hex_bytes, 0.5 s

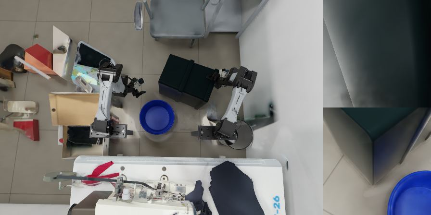R -146 1235 357, 69 66 29, 42 -4 -90, 88. L 386 1297 433, -61 73 33, 58 68 -44, 86. Camera 1705, 0 99 16, 100 0 0

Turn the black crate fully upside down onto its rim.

8008008008008008000826598397AB7CB8748020D3
